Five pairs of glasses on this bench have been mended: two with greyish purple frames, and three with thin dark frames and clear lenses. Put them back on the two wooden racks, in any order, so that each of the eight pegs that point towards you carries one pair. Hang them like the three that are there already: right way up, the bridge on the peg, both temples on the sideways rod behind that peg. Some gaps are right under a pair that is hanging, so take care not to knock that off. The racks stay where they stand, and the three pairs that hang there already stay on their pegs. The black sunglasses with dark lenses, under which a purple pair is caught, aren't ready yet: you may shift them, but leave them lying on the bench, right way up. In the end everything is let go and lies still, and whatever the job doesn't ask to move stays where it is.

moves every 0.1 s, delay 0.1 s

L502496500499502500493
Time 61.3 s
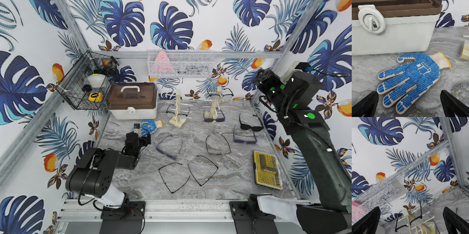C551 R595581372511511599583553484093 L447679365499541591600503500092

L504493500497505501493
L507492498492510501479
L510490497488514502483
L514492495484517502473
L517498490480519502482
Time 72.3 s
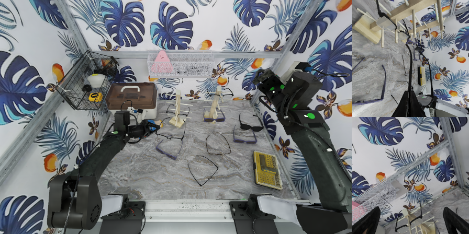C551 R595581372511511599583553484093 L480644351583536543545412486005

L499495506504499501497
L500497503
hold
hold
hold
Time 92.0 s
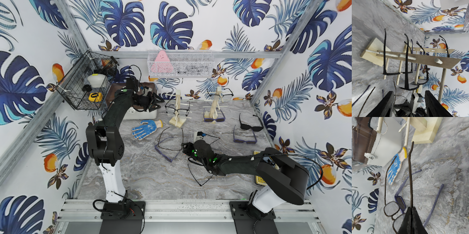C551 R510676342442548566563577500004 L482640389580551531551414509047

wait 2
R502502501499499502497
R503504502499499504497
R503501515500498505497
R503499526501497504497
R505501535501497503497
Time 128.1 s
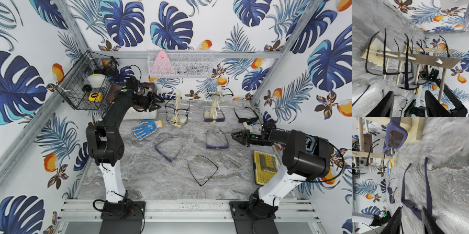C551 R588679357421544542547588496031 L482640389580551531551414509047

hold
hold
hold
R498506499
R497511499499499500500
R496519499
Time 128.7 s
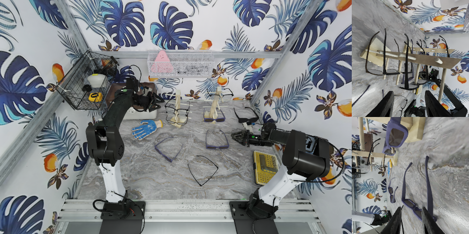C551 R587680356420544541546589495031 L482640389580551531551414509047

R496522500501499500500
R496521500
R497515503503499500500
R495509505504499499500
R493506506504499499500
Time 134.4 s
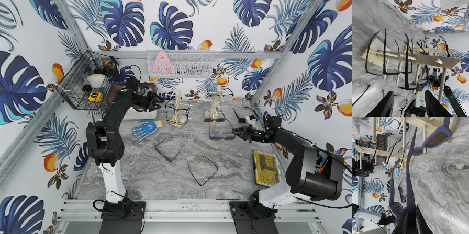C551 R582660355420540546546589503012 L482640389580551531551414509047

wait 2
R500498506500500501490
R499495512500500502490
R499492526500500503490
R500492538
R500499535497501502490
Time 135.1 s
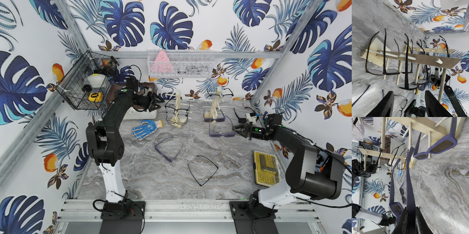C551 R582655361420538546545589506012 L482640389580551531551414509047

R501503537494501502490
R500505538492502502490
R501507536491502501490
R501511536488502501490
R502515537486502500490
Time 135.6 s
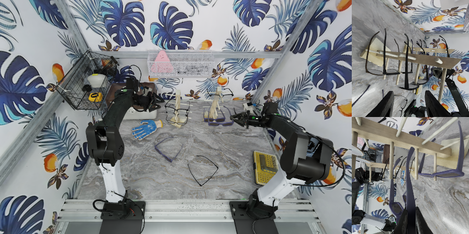C551 R581652375418536545543590505012 L482640389580551531551414509047

R503518535486502499490
R502522533485502499490
R502524529484502499490
R502523526485502499490
R502525521486502499490
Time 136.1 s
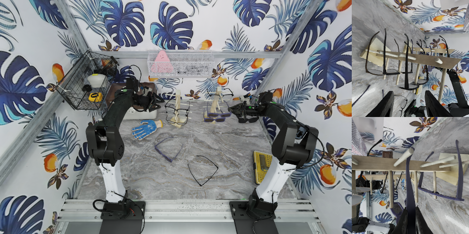C551 R582652391418540542543590498012 L482640389580551531551414509047

R502526516487502498490
R502526515489502498490
R502526513490502498490
R502525509491502498490
R502526507491502498490
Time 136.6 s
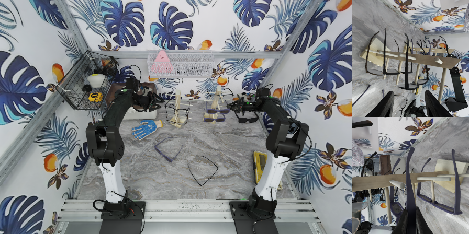C551 R582653397418542540543590493012 L482640389580551531551414509047

R502527506492502498490
R502528507492501498490
R502529507492501498490
R502529506493501498490
R502527503493501498490
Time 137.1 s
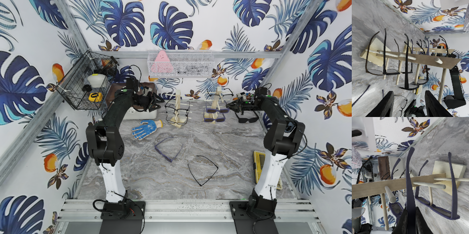C551 R582656399418543539543590490012 L482640389580551531551414509047

R501524502494501498490
R501522502495501498490
R501521502495501498490
R502521502495501498490
R502521502495501498490
R502519501495501498490
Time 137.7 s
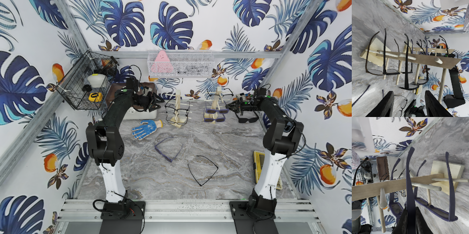C551 R582658400419544538543589488012 L482640389580551531551414509047

R501513500497501499490
R500505500
hold
hold
hold
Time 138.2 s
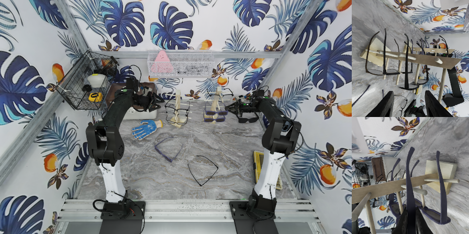C551 R583662400419546537544588485012 L482640389580551531551414509047

R500499500500500500540
R500499500500500500540
R500498499500500500532
R500499500500500500506
hold
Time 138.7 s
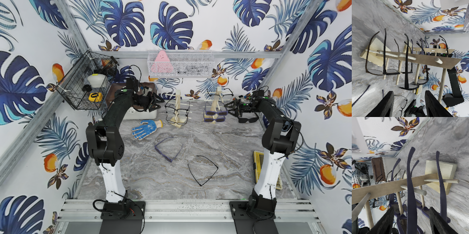C551 R583662400419546537544589485054 L482640389580551531551414509047

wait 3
R501498499
R502498499501500501500
R507494499
R512491498
R519483493502500501500
R523476489503499500500
R522478475
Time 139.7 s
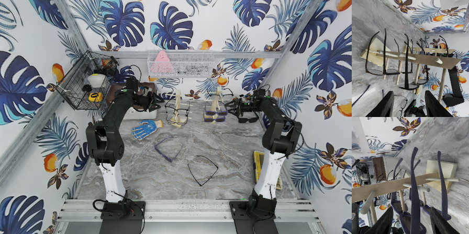C551 R585659399420547537545588486055 L482640389580551531551414509047

R515478463502498501500
R506482466502498502500
R495482464504495502496
R488486463506492502500
R485492458506490502500
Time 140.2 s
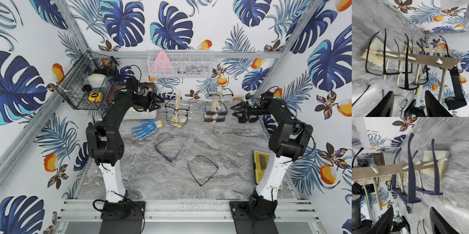C551 R588657387419547535545588486052 L482640389580551531551414509047

R482494457506489502495
R480494457507488503495
R478495457507488503500
R482493467507490503500
R480493466507490503494
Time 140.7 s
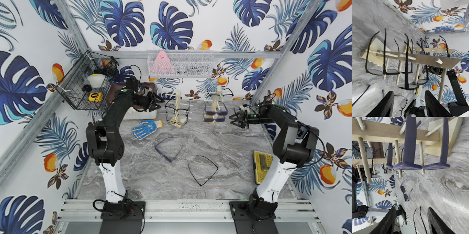C551 R582660371414545525545589493048 L482640389580551531551414509047

R479494464507489503494
R477496457506488503500
R482494467505491503500
R482494466505491503495
R481495464505490504495
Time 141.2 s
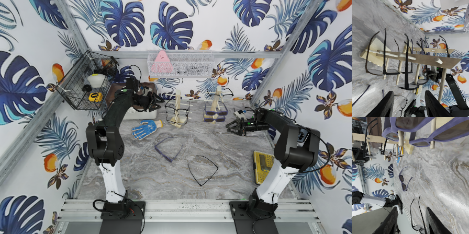C551 R575663359412544517545589502040 L482640389580551531551414509047

R478497458505489504500
R482495467504491504500
R482496466504491504495
R482497464505491504495
R478499457504489504500
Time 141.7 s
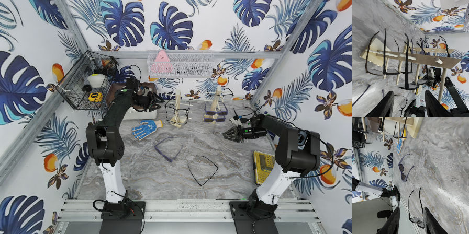C551 R568666346410542507543590511033 L482640389580551531551414509047

R483497466503491503500
R483498467504491503495
R483501465504491503495
R480504460504490503500
R485501472504493502500
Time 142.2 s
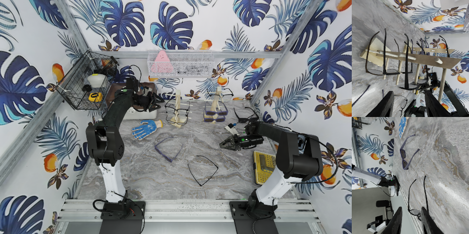C551 R561669332409540496539590518029 L482640389580551531551414509047

R489502479504494502500
R491503483503495502500
R491505481502495503500
R491504482501496502500
R494504488501498502500
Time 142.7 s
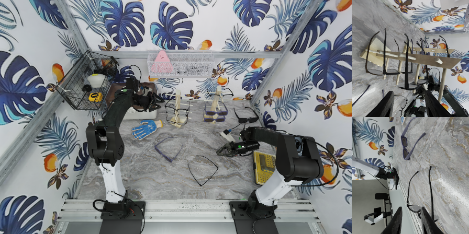C551 R557672324409540490537590522029 L482640389580551531551414509047

R497504494
R498504497
R499504497499500502500
R499506496498500502500
R498507495497500502500
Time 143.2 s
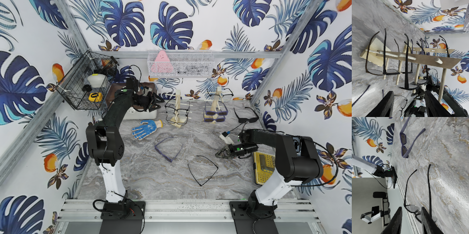C551 R556675324409540490537590525029 L482640389580551531551414509047

R498507495496500502500
R498505495497500502500
R499502495497500502500
R499501495496500502500
R499500495496500502500
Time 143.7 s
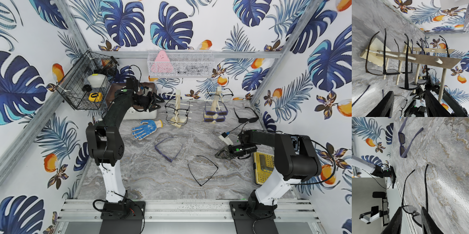C551 R556676324409540490537590525029 L482640389580551531551414509047

R499500495496500502500
R499499495497500502500
R499499495497500502500
R499498495497500502500
R499498497497500502500
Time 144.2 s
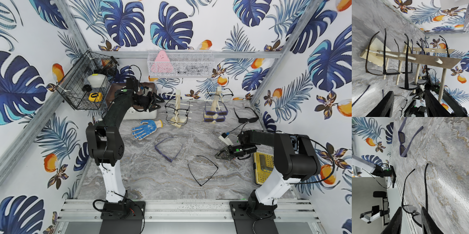C551 R556677323409539489536590524029 L482640389580551531551414509047

R499498498
hold
hold
hold
hold
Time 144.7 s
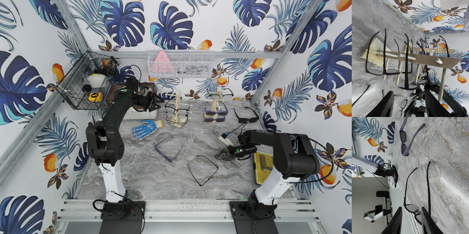C551 R556676322408538488534591522029 L482640389580551531551414509047

hold
R500505501500501499500
R500510501
R498518500499501499500
R497523501
R497524501
R497518503
R496513502
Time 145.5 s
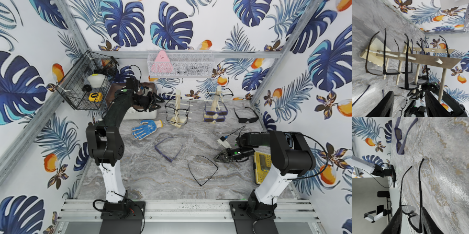C551 R555683321408538487535592519029 L482640389580551531551414509047

R495510500
R494509498
R494508498
R494507499
R494506500
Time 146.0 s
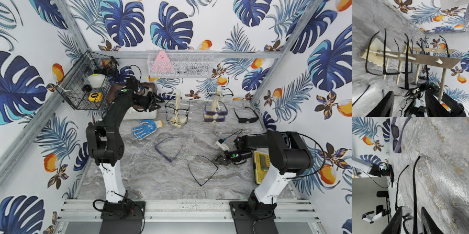C551 R553686318408538487535592519029 L482640389580551531551414509047

R495504501
R497502504503501499500
R498500505503501499500
R499499505503501499500
R499498504503500499500
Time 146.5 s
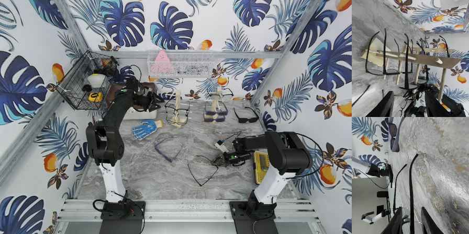C551 R552688318408538487536592518029 L482640389580551531551414509047

R499498504503500499500
R499498504503500499500
R499498504503500499500
R500499503
hold
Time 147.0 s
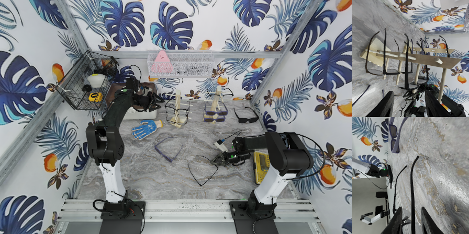C551 R551687319409539488536591520029 L482640389580551531551414509047

hold
hold
hold
R501501499500500500472
R501501499500500500472
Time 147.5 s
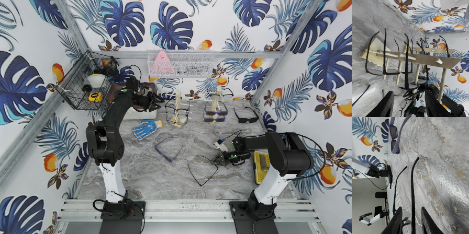C551 R551687319409539488536591521020 L482640389580551531551414509047

R501501499500500500490
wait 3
R500493501
R500485502
R502469503
R503455505500502500496
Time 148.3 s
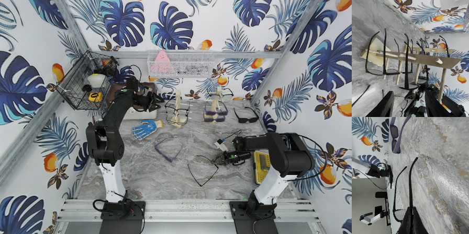C551 R552685319409539488536591521005 L482640389580551531551414509047

R511449511502507501496
R518451515502512502496
R527455523502518503496
R531457529504521505496
R532455534506523506496
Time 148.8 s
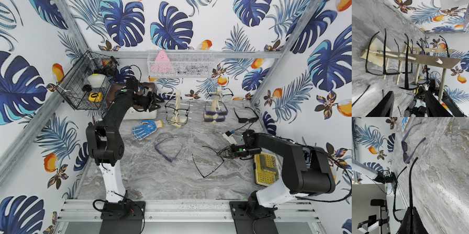C551 R558669325408540503540588524005 L482640389580551531551414509047

R533453537509524507496
R533454537509524508496
R533455537509524509496
R534456540510524508496
R535456541510524508496
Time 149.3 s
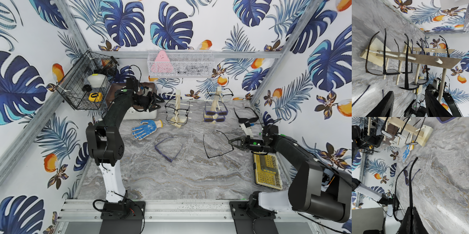C551 R573654338415534539544588519005 L482640389580551531551414509047

R530459542510521508496
R527461542510518507496
R517470536508511505496
R512478528506507503496
R508485523504504502496
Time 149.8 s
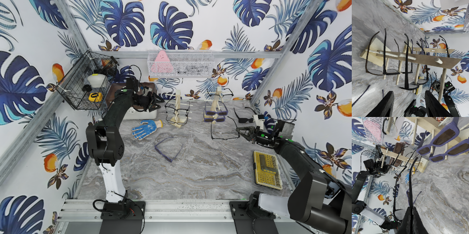C551 R581644350423525558542589517005 L482640389580551531551414509047

R506490521504502501496
R505490521504502500496
R505488520505502499496
R504487518506501498496
R503488515506501498496
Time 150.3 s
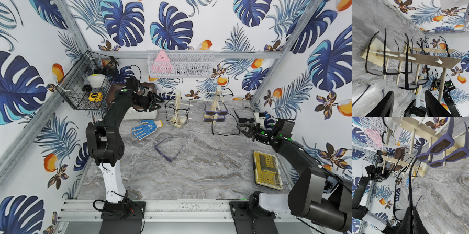C551 R583644354423524560540590515005 L482640389580551531551414509047

R502490513505501498496
R502490511505501498496
R502491510505500498496
R502491510505500499496
R502491510504500499496
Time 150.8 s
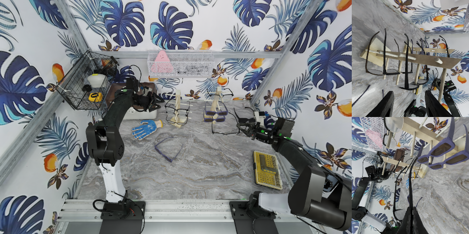C551 R583644355424524560541590516005 L482640389580551531551414509047

R502491508504500499496
R501493505503500499496
R501497502
hold
hold
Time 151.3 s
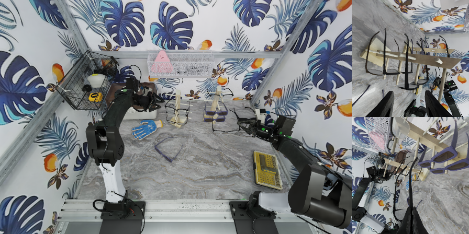C551 R583641357424522561542589519005 L482640389580551531551414509047

hold
R498499503500498501496
R496498506500496503496
R497499520501497503496
R498501530502498502496
R499501538502498502496
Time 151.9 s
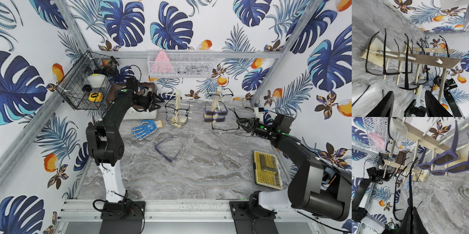C551 R583643362422521559539590519005 L482640389580551531551414509047

R500501542
R501501542498500502496
R501502539494500503496
R501500535490500503496
R500500530487500503496
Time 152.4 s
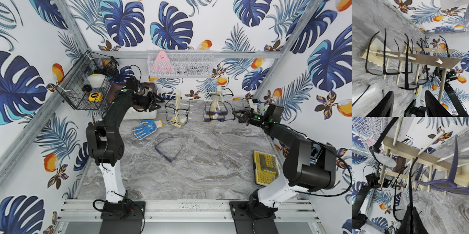C551 R583643380421521557537591518005 L482640389580551531551414509047

R500502524485500503496
R499506519483500503496
R499510514482500503496
R499512512481500503496
R499512510481500502496
